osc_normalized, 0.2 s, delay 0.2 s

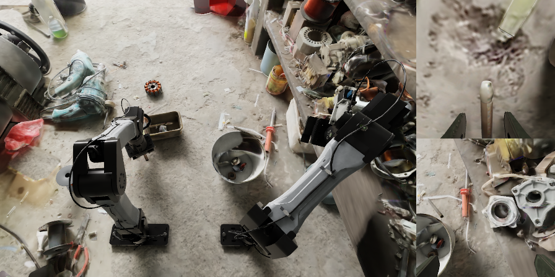R 228 -361 330, 58 -15 -80, -27 -96 -1, 92. L 308 221 20, 8 5 -100, 48 -88 0, 39. Camera -93 -34 858, 49 -1 -87, 1 -100 2

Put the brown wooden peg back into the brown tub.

[0.000, 0.000, 0.000, 0.000, 0.000, 0.000, -1.00, 0.002, 0.001, 0.002, 0.000, 0.005, 0.000, 0.28]
